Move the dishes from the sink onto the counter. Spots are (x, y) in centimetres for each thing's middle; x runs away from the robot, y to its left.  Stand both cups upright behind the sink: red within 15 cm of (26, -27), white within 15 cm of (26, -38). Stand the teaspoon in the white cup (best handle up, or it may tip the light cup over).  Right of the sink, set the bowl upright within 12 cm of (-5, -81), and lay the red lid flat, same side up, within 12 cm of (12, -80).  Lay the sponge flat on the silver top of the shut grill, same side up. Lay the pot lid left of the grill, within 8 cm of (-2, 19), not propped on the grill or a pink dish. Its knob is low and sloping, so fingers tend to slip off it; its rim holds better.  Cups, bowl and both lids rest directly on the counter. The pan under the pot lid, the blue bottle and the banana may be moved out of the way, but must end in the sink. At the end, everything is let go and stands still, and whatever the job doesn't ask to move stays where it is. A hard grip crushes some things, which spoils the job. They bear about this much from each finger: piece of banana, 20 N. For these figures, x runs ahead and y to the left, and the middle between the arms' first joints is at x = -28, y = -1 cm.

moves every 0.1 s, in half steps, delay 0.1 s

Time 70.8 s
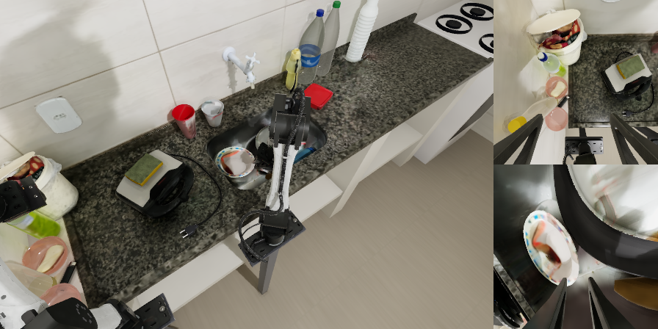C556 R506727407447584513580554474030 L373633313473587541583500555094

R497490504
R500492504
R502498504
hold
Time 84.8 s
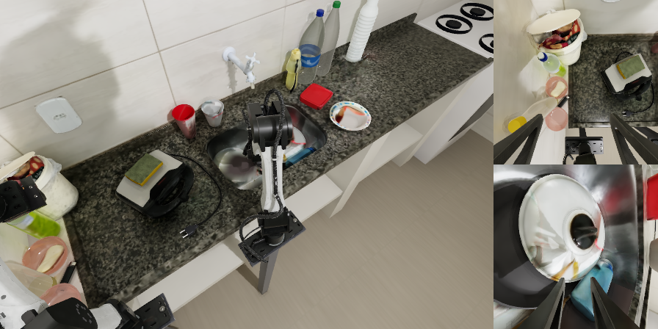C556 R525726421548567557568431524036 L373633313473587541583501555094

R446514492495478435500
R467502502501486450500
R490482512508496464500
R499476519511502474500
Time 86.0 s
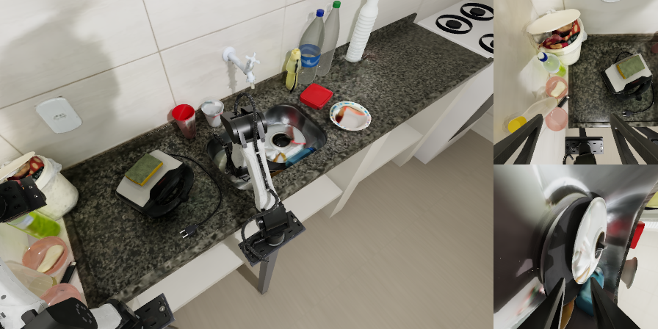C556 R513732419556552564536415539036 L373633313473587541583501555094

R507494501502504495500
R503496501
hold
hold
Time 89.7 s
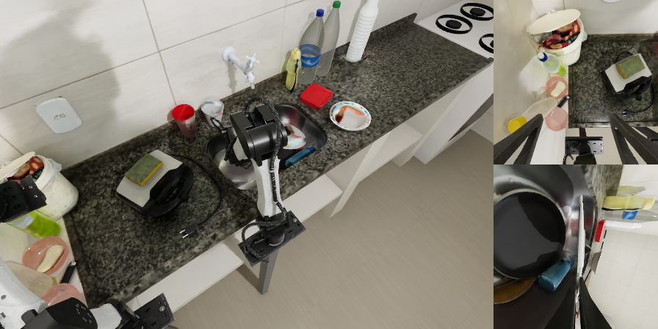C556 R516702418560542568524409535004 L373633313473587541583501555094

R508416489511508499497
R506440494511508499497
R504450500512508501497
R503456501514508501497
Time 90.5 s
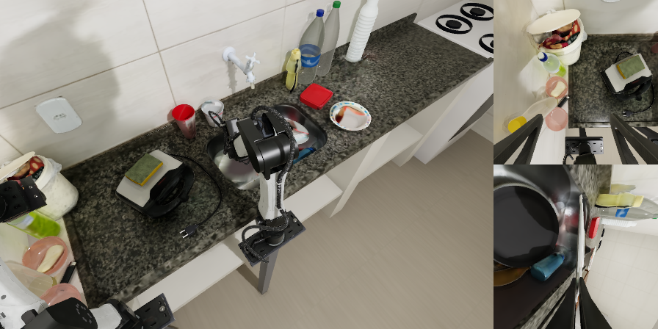C556 R516694416561542567522410536004 L373633313473587541583501555094

R502454508520506503497
R502458508517506502497
R501472506513506502497
R498486505508502502497
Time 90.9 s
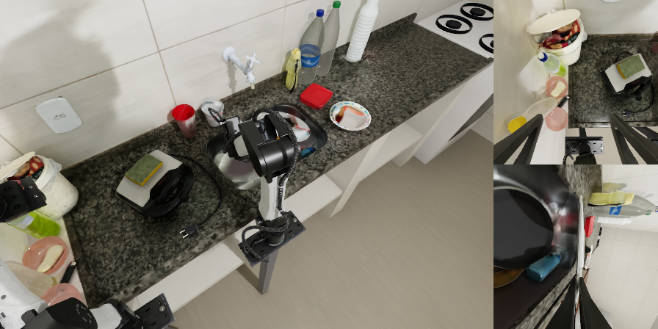C556 R516689416563538568523408531004 L373633313473587541583501555094

R499496503
hold
hold
hold
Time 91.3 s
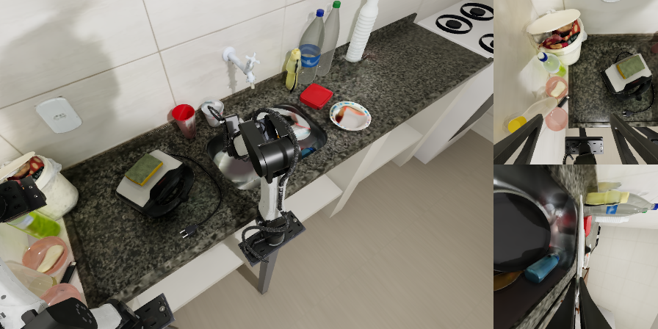C556 R516688417563537568524407528004 L373633313473587541583501555094

hold
R501504497
R501504497
R501506497
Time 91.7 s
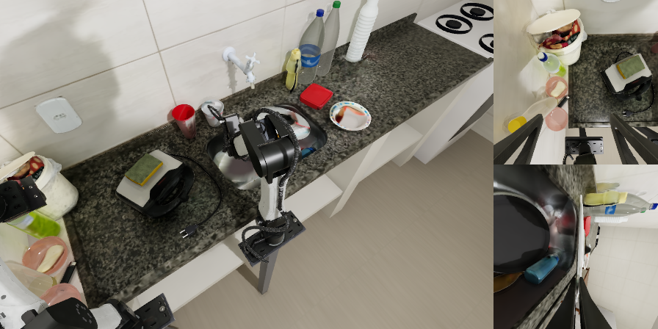C556 R516688417563536569525407527004 L373633313473587541583501555094

R501506497
R501506497
R481502476494488497497
R459500456490476494497
R423490427491456491497
R402484409490444489497
R395486400491438487497
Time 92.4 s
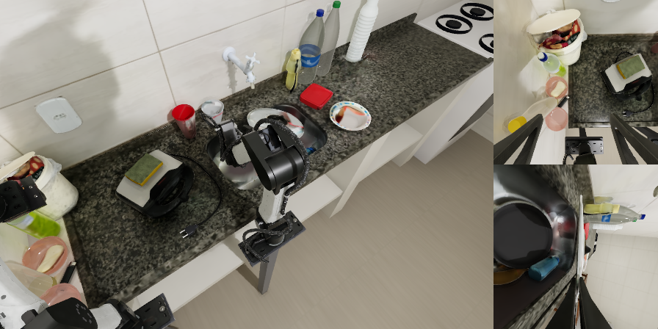C556 R508685410553535577520406529004 L373633313473587541583501555094

R397488399491436487497
R404494399492434484497
R411496400495434482497
R413496404497434481497
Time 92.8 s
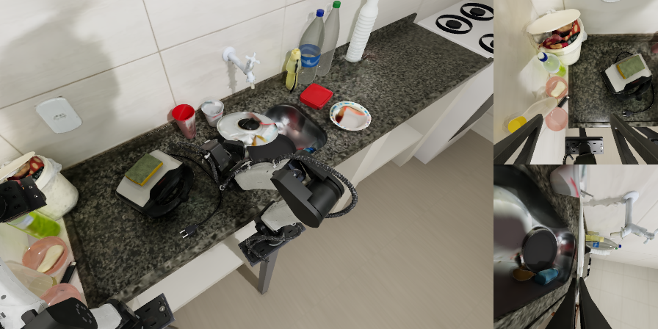C556 R489678393521531593509405530004 L373633313473587541583501555094

R412494406500434482497
R408490408502434483497
R407486409506434486497
R404484408507434487497
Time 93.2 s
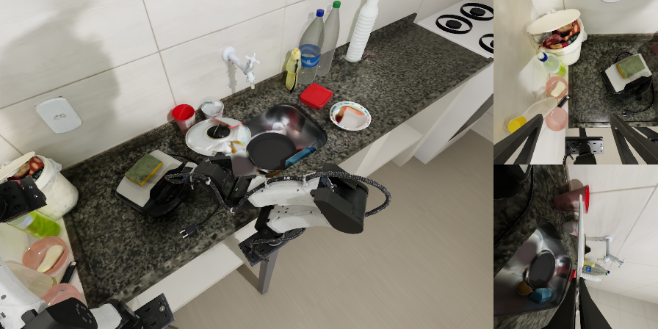C556 R472672377485526595499404526004 L373633313473587541583501555094

R399482407506432490497
R391480401505430493497
R381474395505426497497
R374472386503424501497
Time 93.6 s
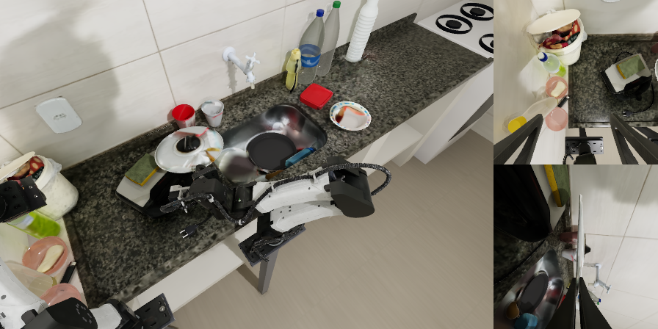C556 R458669362454523585487403520004 L373633313473587541583501555094

R369472377501422502497
R366474367497420504497
R368476357495418503497
R373482350492418502497
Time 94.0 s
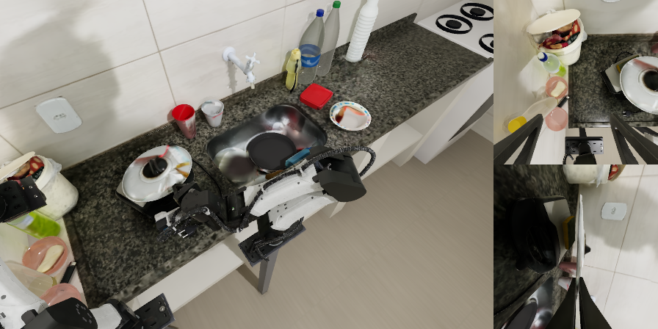C556 R441670344428526564476404513004 L373633313473587541583501555094

R379486344489418501497
R389494350490424498497
R398500359490430498497
R418494387491446500497
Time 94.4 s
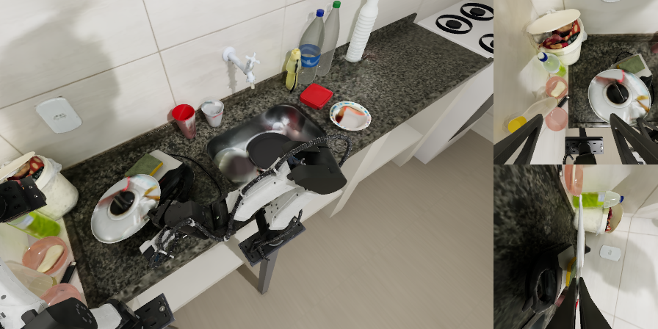C556 R427674325413534535467406507004 L373633313473587541583501555094

R436488409491458505497
R453478437493470508497
R462476450493476508497
R469474462495480507497
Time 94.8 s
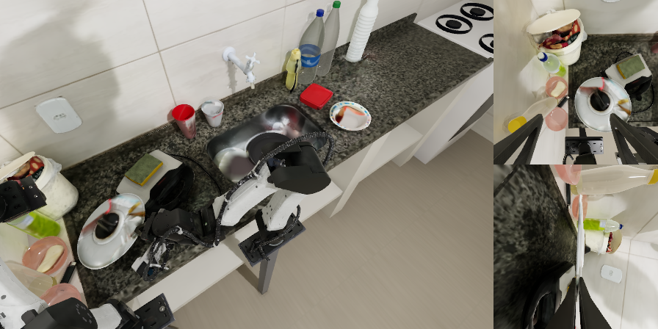C556 R421677316410538521462407504004 L373633313473587541583501555094

R472474468496484509497
R473476471496486509497
R476478472495486507497
R476478472495486507497
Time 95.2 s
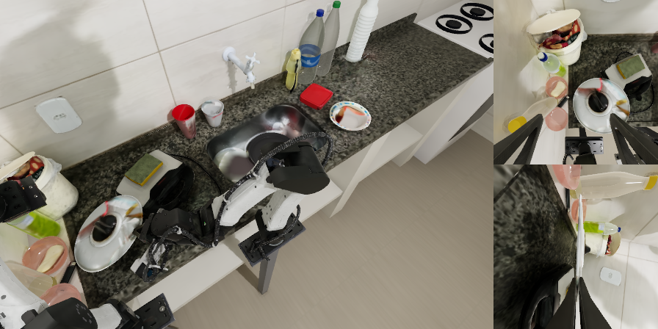C556 R420676314409537518463407503004 L373633313473587541583501555094

R479480477497488506497
R486484482497492506497
R494494492
R498500496
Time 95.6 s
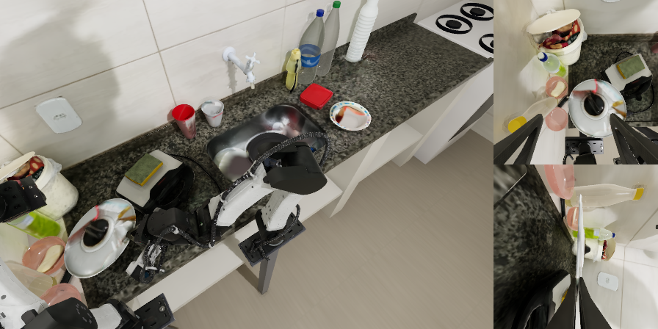C556 R417674311407535513465406503004 L373633313473587541583501555094

hold
hold
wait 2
R499508498499502503497
R495514496499502507497
